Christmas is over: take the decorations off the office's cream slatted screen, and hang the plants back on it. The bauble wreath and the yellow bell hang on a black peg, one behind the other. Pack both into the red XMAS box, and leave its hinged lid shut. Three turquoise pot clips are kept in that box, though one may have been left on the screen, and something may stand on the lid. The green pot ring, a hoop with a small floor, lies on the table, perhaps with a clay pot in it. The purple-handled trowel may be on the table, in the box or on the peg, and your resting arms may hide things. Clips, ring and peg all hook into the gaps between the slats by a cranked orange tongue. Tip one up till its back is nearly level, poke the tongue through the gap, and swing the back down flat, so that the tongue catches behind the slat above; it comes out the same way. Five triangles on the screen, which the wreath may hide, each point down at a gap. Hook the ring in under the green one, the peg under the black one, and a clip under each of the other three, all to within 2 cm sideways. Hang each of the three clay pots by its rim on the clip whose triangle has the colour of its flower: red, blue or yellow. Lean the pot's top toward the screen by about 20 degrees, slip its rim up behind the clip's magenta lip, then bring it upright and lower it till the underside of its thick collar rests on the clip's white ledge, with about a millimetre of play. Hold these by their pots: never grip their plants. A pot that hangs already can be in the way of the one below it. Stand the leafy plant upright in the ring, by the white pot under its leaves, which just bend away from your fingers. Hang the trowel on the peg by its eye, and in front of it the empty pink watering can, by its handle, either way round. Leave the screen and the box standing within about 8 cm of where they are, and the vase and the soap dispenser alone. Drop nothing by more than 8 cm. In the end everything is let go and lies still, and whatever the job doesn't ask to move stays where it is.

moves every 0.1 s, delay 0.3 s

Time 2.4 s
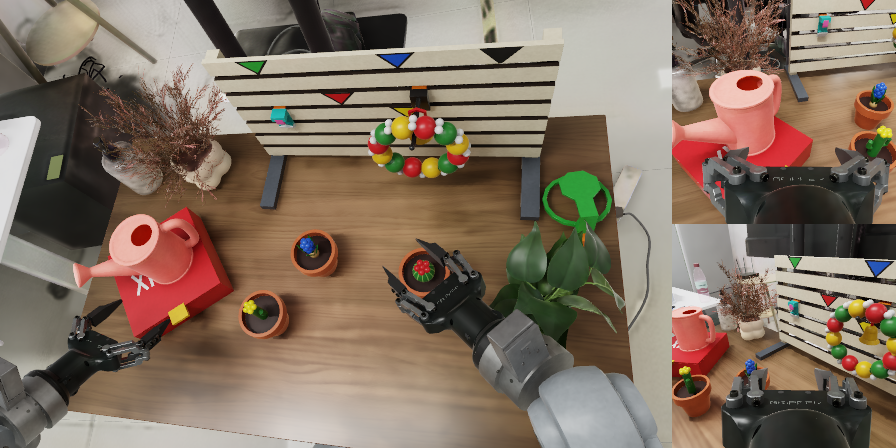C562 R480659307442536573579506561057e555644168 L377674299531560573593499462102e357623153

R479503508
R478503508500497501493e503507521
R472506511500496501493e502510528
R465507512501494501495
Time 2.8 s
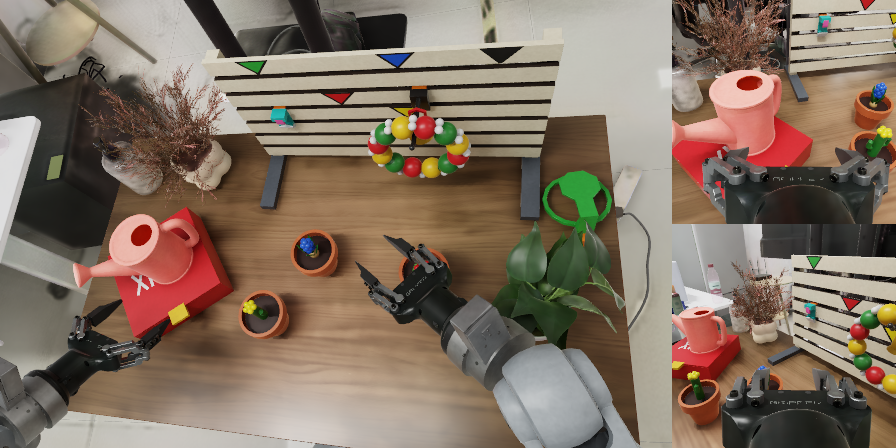C562 R470661310437534570575506565052e555649177 L377674299531560573593499462102e357623153

R479505507501497500500
R479505507500497500494
R471506510500496501494
R464506512500495501495e491513531
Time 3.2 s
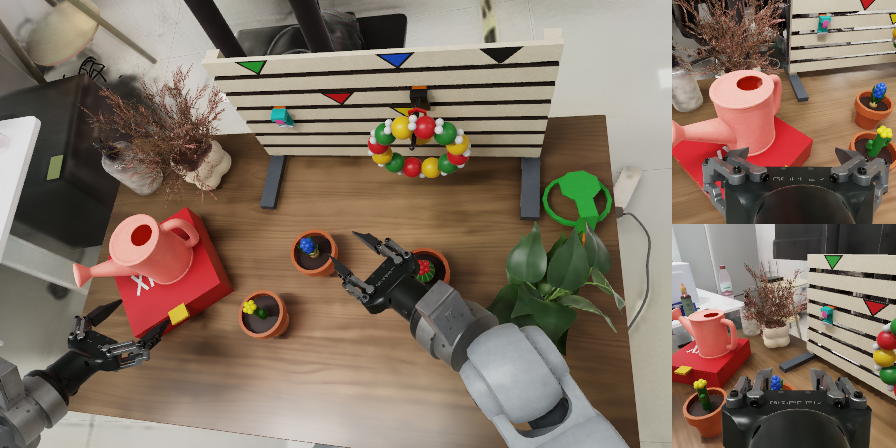C562 R459663314433533566572506569045e553653186 L377674299531560573593499462102e357623153

R478504507500497500500e499505521
R479504507500497500500
R471506509500496500500
R464507511500495500500
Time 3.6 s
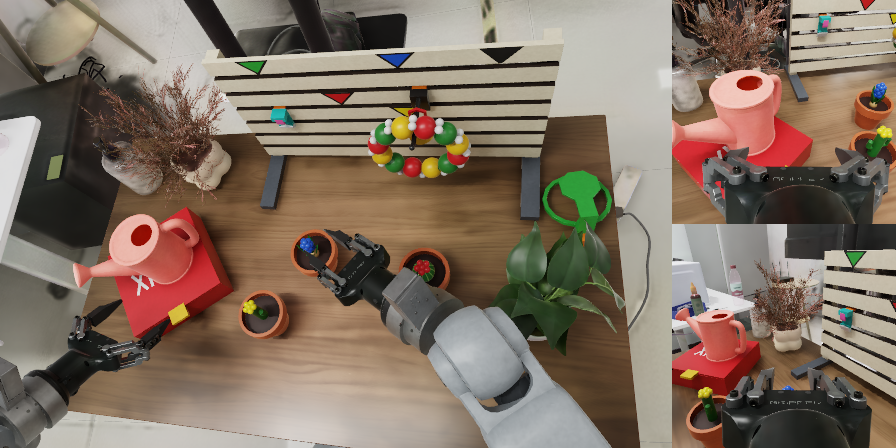C562 R448665317429533563568506573040e549658195 L377674299531560573593499462102e357623153

R478504506
R478505506500497500500
R471507509500496499500e492504526
R464507510500496500500e488505532
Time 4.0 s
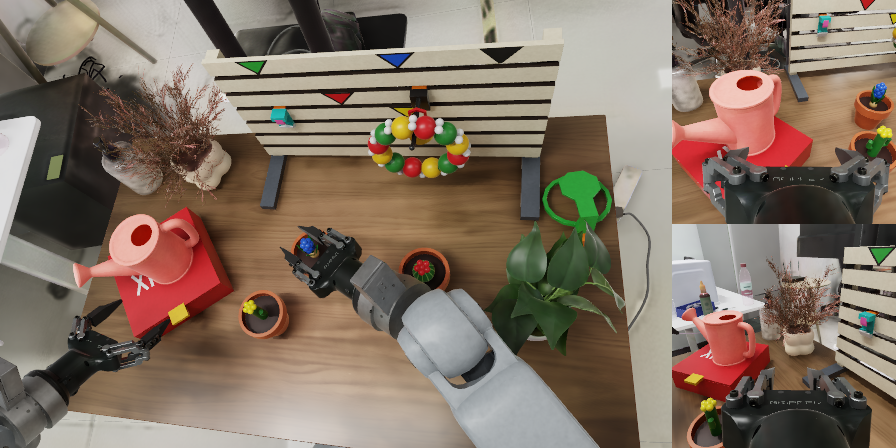C562 R438667320426533559564506576040e545661204 L377674299531560573593499462102e357623153

R479504507
R478505506500497499500
R471506509500496499500
R464507510500495499500
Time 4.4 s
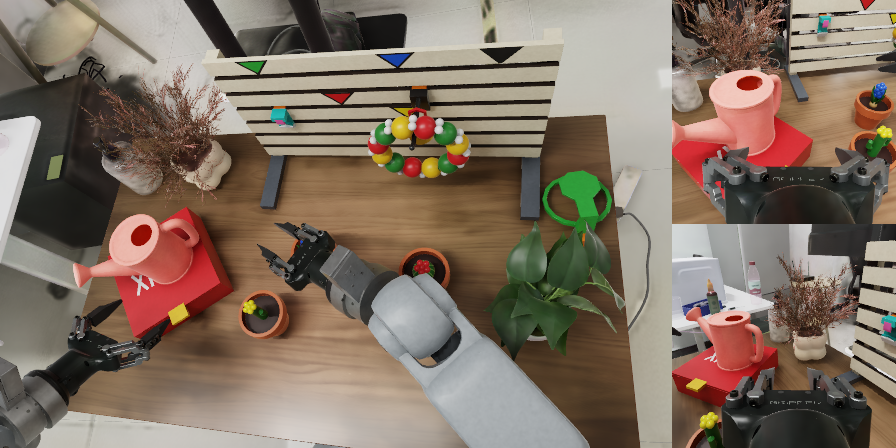C562 R427669323424533556561506579040e541663213 L377674299531560573593499462102e357623153

R478506506500497499500
R478507505500497498500e495498522
R471510507500496498500e492497528
R467510508501496498500
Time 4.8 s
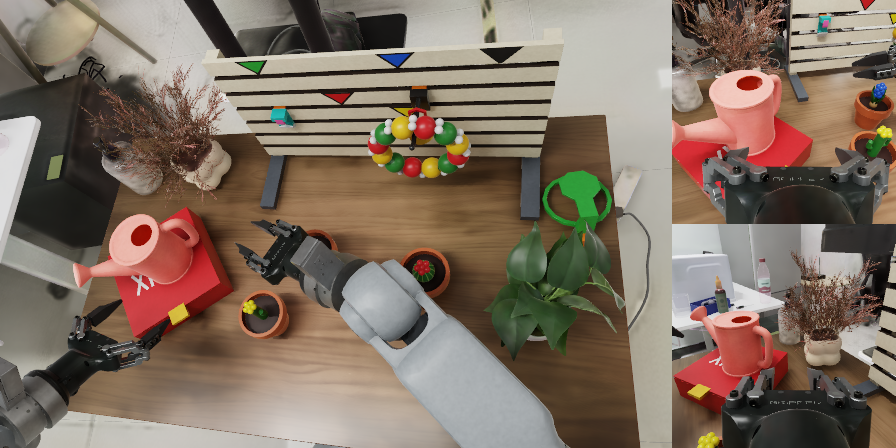C562 R416671326422533552557505582040e535664221 L377674299531560573593499462102e357623153

R479508505
R484508503500498498500
R485509504500497498500e500494520
R485508504501497499500e502492522
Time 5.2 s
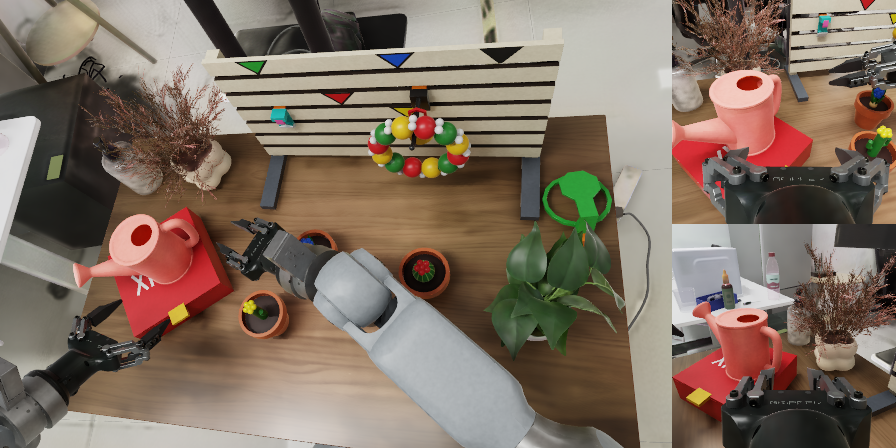C562 R406675328420535549553504585040e531664230 L377674299531560573593499462102e357623153

R489508504
R491508502500499498500
R491505501
R493503502e504493514
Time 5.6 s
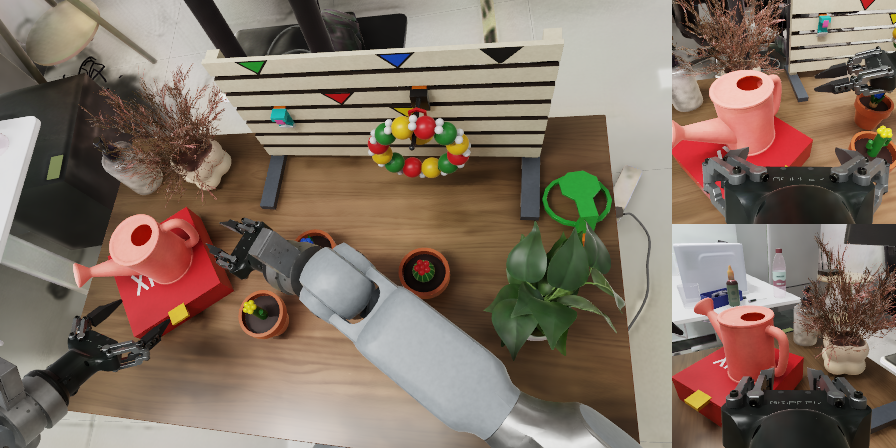C562 R400677329419536547551502586040e529662236 L377674299531560573593499462102e357623153

R494504501500499499500e507492515
R496504501
R496504501
R494503501501499500500
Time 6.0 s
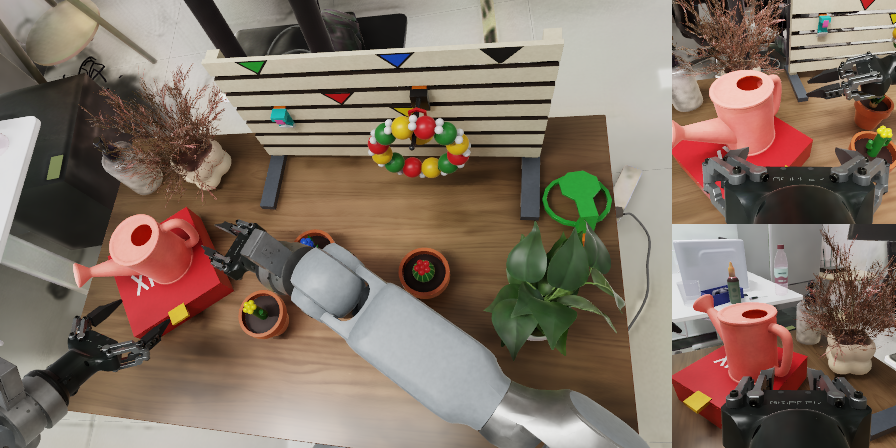C562 R397679329419537546550502587040e529661239 L377674299531560573593499462102e357623153

R496501501e505493512
Re507493511
hold
hold
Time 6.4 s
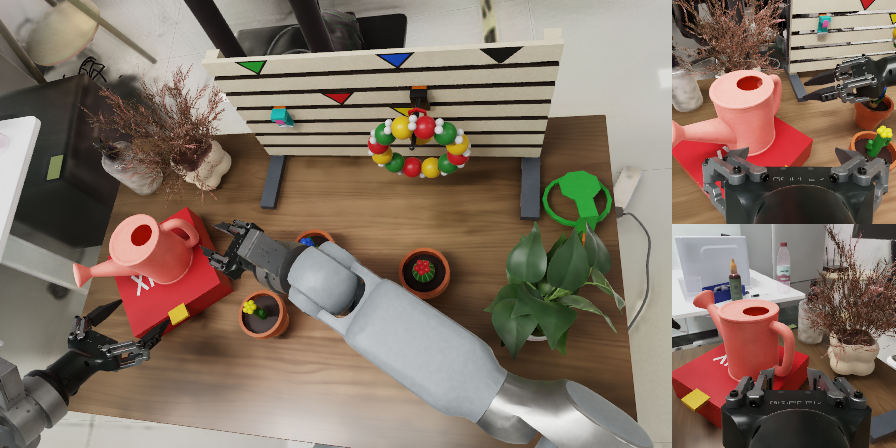C562 R395680330419537545549501587040e529660242 L377674299531560573593499462102e357623153

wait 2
R491506505
R483510509500501500500
R481510509
R489506505500501500500e493496511
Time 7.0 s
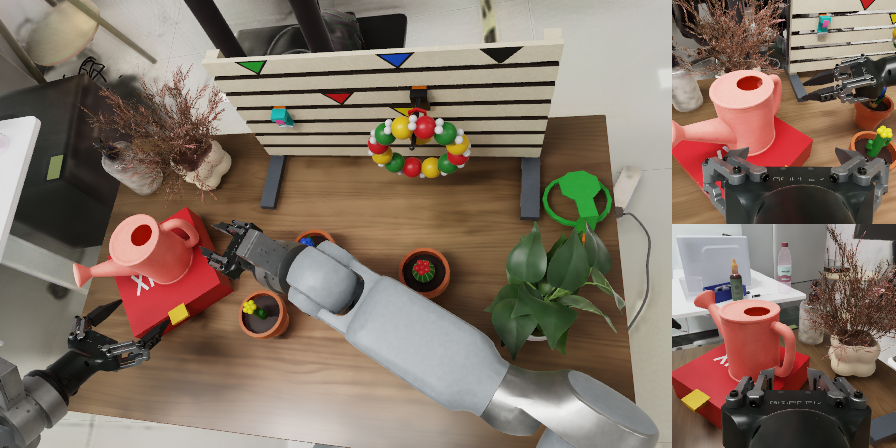C562 R394681330419537545549501587040e530658245 L377674299531560573593499462102e357623153

R492505506e497494513
R491505505
R491504505
R492503504
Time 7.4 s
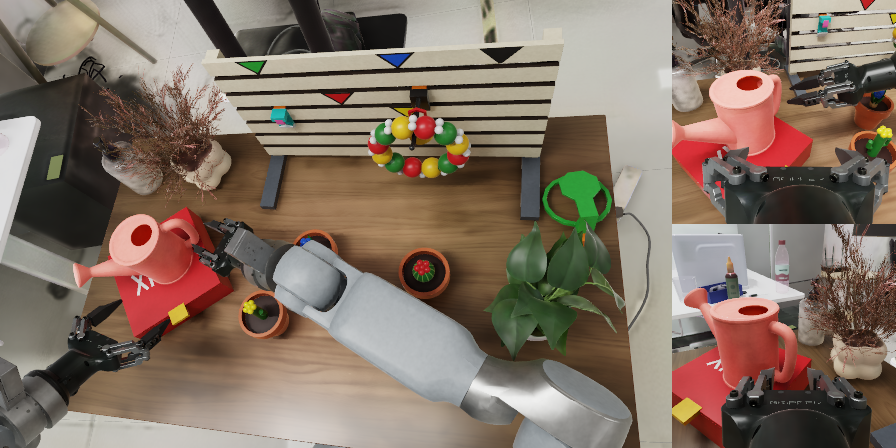C562 R389684333419537546550501587040e525658248 L377674299531560573593499462102e357623153

R493503504e498494511
R494502503e500493512
R495502503
R494502502
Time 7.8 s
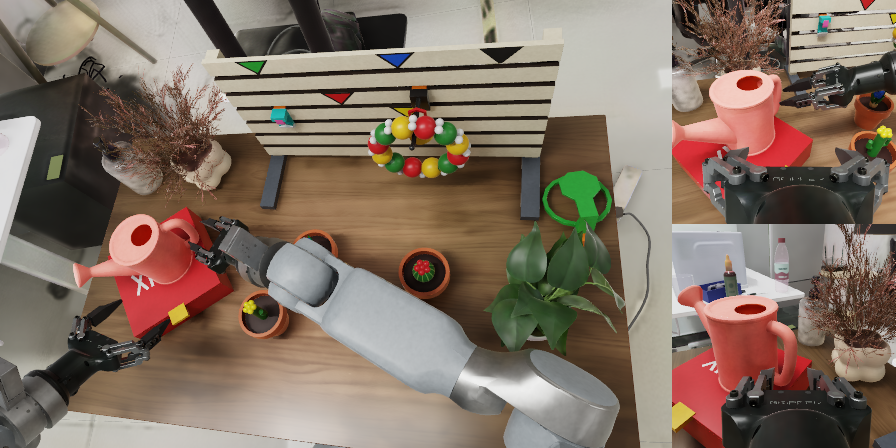C562 R386685335420537546550501586040e523657250 L377674299531560573593499462102e357623153

R494502502
R496501502500500500460e500494509
R498500501500500500460e503493509
R500500500500500499471
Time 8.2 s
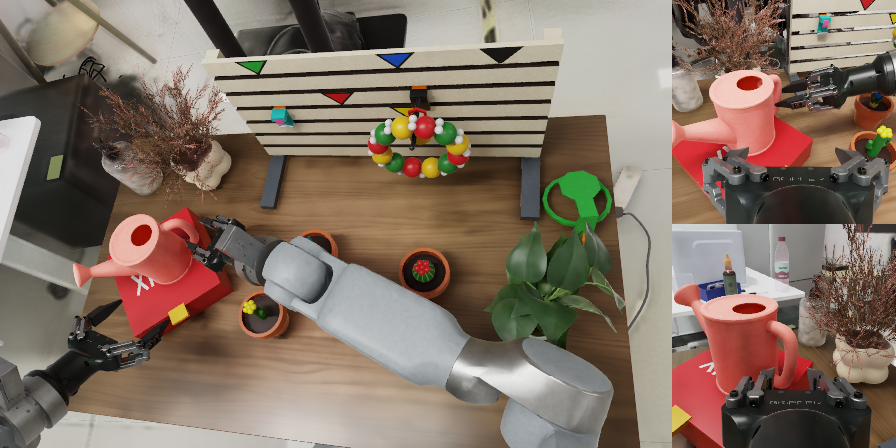C562 R384686336420537546550501587040e522655254 L377674299531560573593499462102e357623153

R501501500500500499484
R501501500500500499484
R500501500500500500484
hold
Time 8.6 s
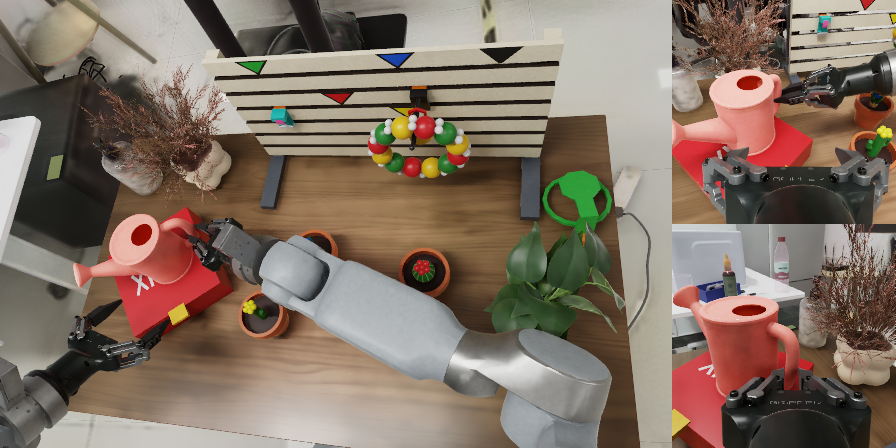C562 R383686336420537546550501586017e522654256 L377674299531560573593499462102e357623153

R501478499
R502454499
R515444492502498501490
R528450483502496501490
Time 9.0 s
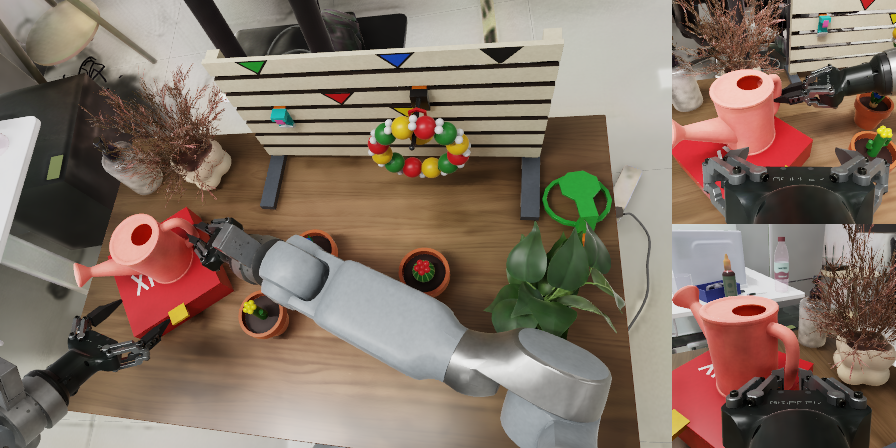C562 R383686336420537546550501586017e522654256 L377674299531560573593499462102e357623153

R534470480501497501490e543485497
R529476481502498502490e539486494
R528484480501498502490
R516488486
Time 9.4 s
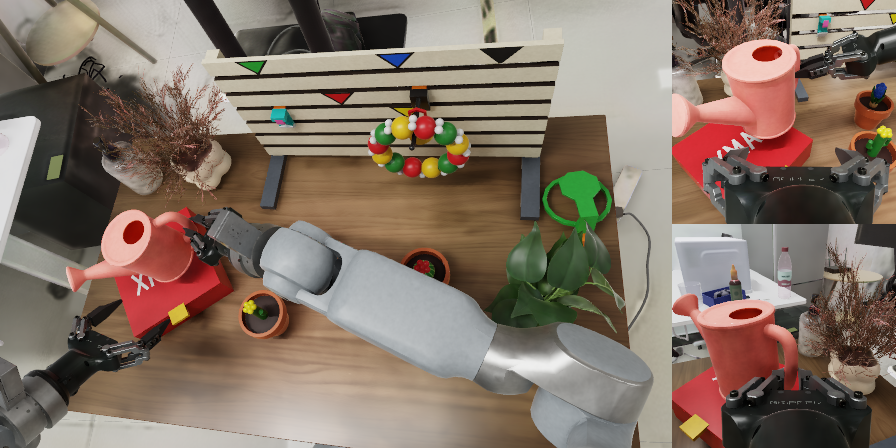C562 R391670332419539544548500588016e532650256 L377674299531560573593499462102e357623153

R517489486501499502490
R522487481501499503490e529489487
R528488479e534487483
R517491486
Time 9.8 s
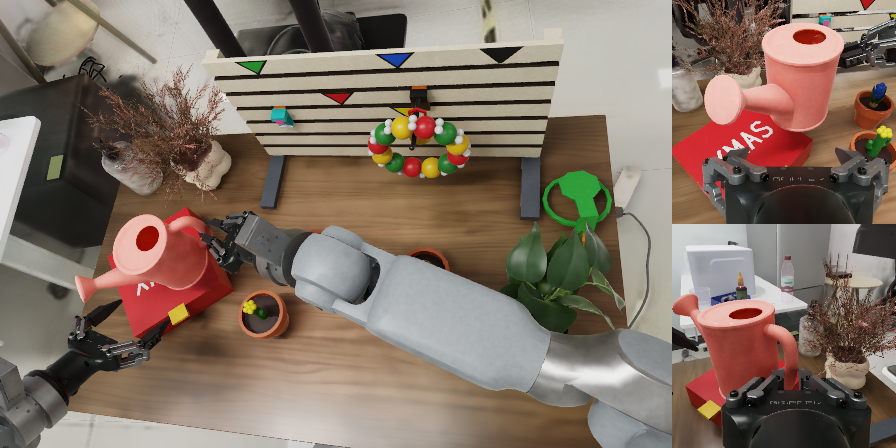C562 R402665326418537543547500588016e545646253 L377674299531560573593499462102e357623153

R517490485500499502490
R523489481500499503490
R529490478
R516492484
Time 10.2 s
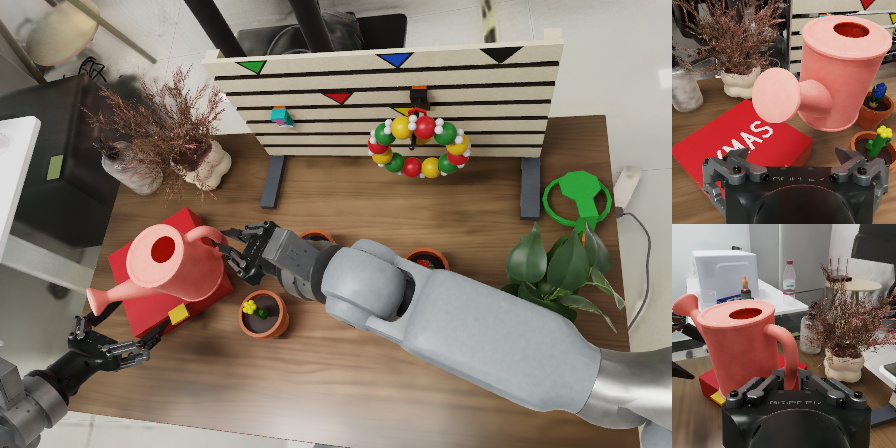C562 R411662320417535543546501589016e555643247 L377674299531560573593499462102e357623153

R516493485500499502490
R523492481
R530495478
R517494484
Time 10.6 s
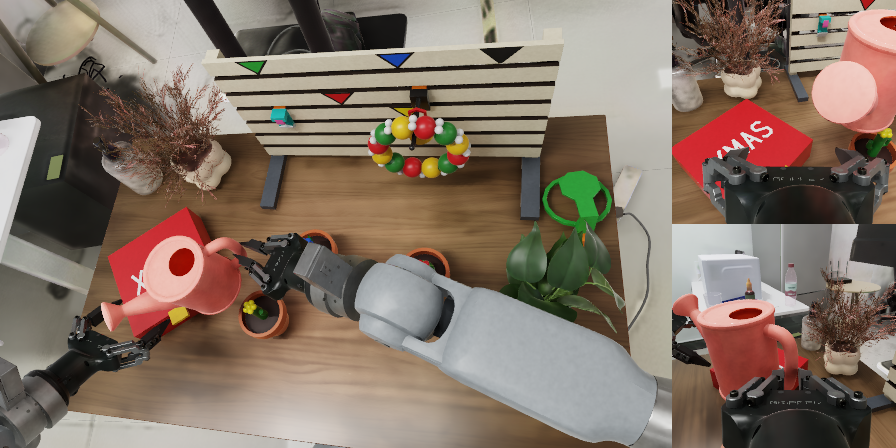C562 R420660313416534542545501589016e565639239 L377674299531560573593499462102e357623153

R517497484500500502490
R522498481
R529503477
R518500485
